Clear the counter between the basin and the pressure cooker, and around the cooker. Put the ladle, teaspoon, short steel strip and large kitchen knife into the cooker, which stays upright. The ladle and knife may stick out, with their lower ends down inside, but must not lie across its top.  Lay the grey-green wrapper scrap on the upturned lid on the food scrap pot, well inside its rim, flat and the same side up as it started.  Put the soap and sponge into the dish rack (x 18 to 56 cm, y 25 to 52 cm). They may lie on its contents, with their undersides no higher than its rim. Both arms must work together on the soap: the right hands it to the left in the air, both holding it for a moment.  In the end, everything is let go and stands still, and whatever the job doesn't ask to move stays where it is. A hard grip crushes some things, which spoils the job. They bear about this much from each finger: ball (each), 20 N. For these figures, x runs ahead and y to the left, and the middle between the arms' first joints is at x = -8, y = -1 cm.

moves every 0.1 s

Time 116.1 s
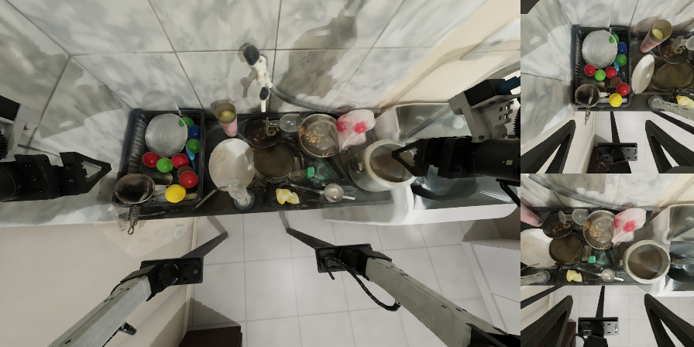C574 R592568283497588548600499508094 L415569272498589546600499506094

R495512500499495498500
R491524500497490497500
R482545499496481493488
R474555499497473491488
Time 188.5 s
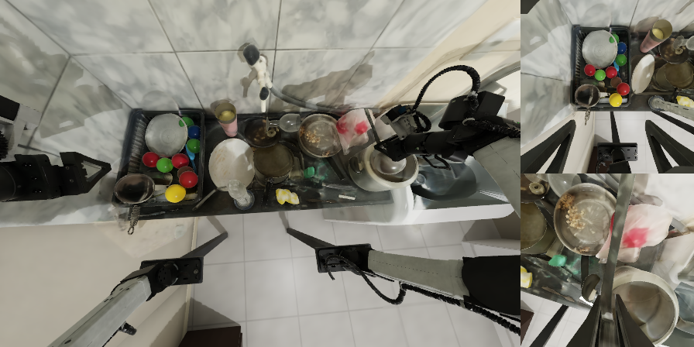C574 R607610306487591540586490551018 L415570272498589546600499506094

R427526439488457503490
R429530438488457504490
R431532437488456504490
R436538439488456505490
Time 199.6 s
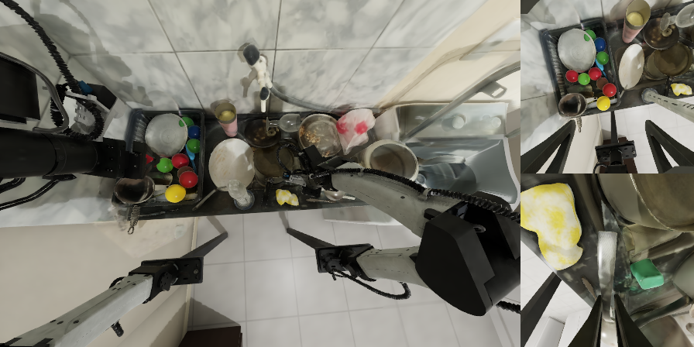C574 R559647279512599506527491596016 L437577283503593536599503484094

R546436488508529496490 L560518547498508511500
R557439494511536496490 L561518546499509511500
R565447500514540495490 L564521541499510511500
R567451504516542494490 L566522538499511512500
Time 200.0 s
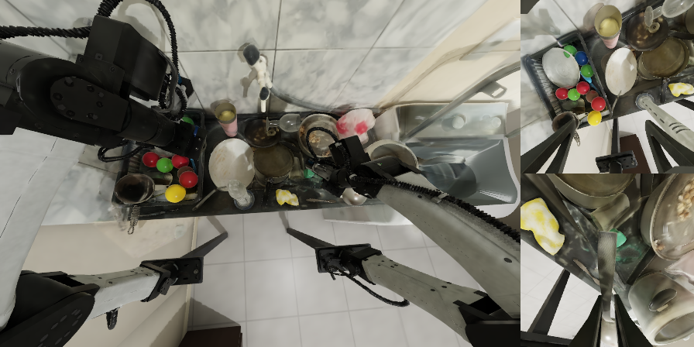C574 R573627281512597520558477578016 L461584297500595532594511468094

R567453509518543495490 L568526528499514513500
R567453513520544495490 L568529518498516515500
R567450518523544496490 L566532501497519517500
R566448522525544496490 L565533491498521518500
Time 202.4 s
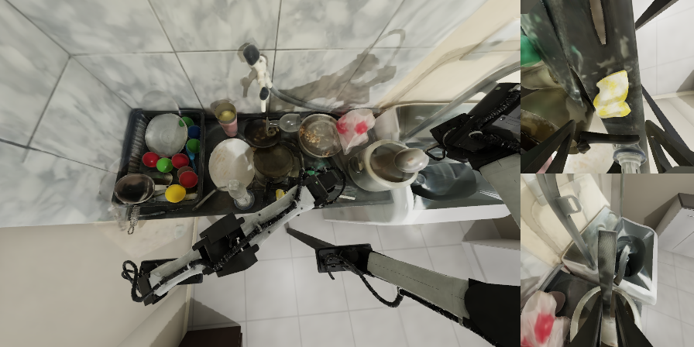C574 R650585304578552535542498409016 L539652268498600507478506403094

R504496501502502498490 L497509498497501502500
L497508498
L497504498
R499503500 L497501498
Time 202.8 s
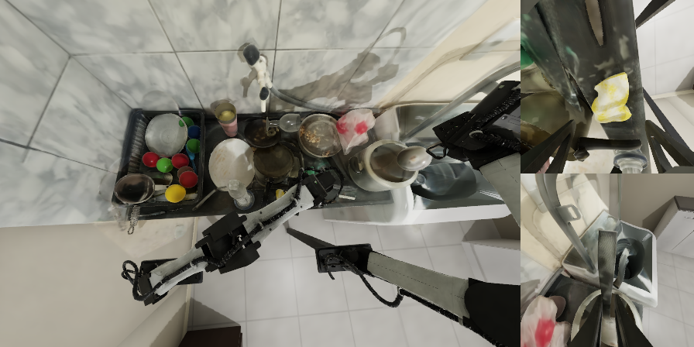C574 R650584304579551534541499409016 L539655267498600505477504403094

R499503500 L497499498
R499502500 L497498499
R499502500 L496499499
R499502500 L496499498
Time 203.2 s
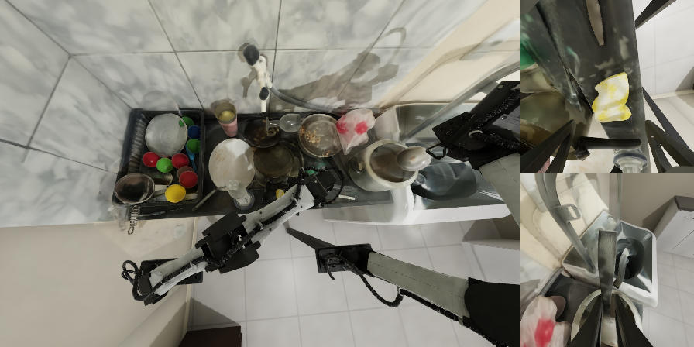C574 R650584305579551534541498409016 L539654268498600505477504403094

R499502499 L496500498
R499502500 L497500498
R499502500 L498500499
R499502500
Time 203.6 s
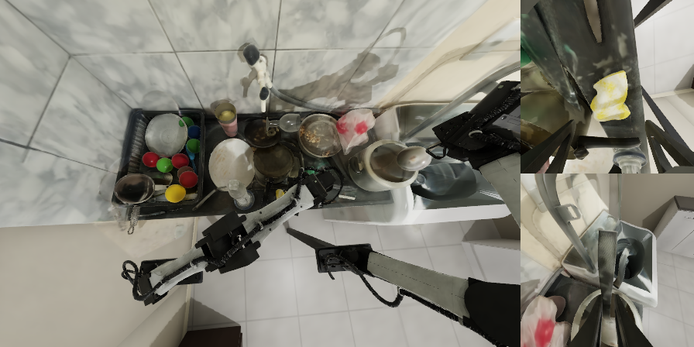C574 R650584305579551534541498409016 L538654267497600504477503403094

R499502499
R499502499
R499502499
R499502500
R499502500
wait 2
R499514501 L500509501
R498526501 L500517501499499501500
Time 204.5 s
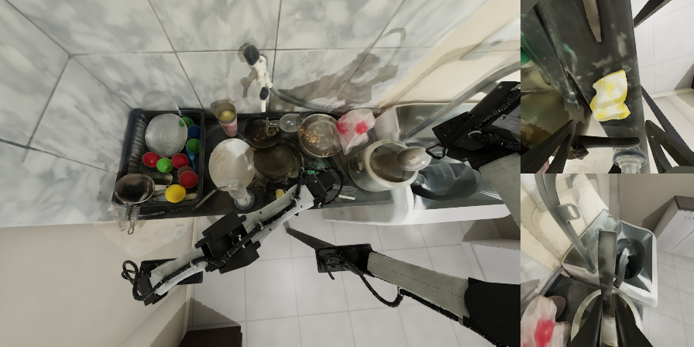C574 R650586304579551534541498409016 L538654267496600504477503403094

R498545503501500501490 L501526502499499502500
R498555505 L502533502498500503500
R499558506 L503532503499500502500
R500554506504500499490 L503525504499500502500
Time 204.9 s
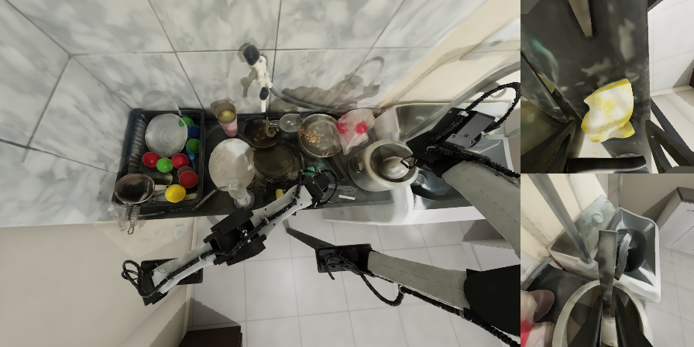C574 R650605303578554531540495408016 L537664267492600501477500403094

R501548506505499498490 L503513504
R502545506506499497490 L504506504
R502537506506499497490 L500506501
R502530506505499497490 L500506501
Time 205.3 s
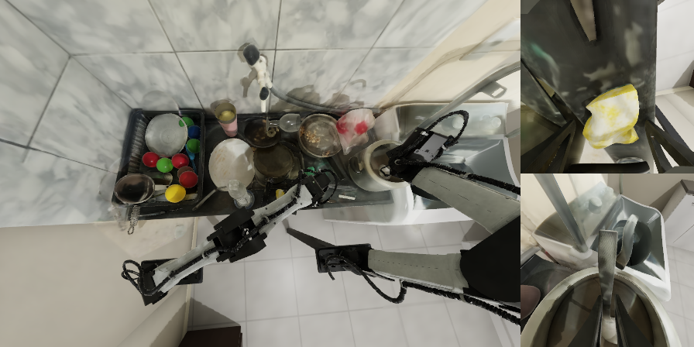C574 R649623302578555531540495408016 L539665268492600502477500403094

R502520507505499497490 L500506501500500500460
R502515507505499497490 L499506501500500500460
R501509505504499498490 L500506501500500500460
R501504503502499498490 L500506501501500500460
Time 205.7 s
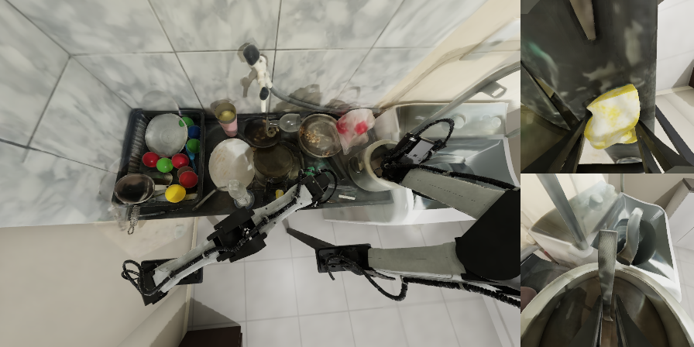C574 R650628303579552533540498408016 L538665268492600501477499403067

L500505501501500500460
L500505501501500500460
R499502500500499499518 L500493501
R499503499499499500518 L500481501
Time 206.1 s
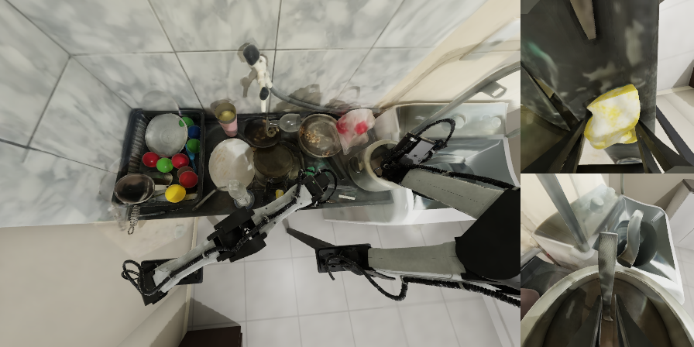C574 R650627304579551534540499408025 L538666268492600501477499403067

R499503499499499500515 L500462500503500501490
R499505498 L499443500505500501490
R489499493 L496420502511500502490
R480492489 L491402503516500502490
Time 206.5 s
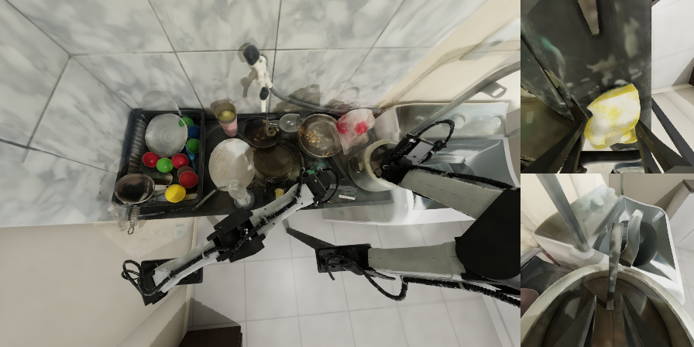C574 R650628303579551534540499408032 L537660268489599503477501403067

R464481485498498500500 L485384512521500499490
R451467484500496500500 L483373518524501495490
R436464484500491500507 L471381528523500494490
R428473481497488502507 L462396538520500495490
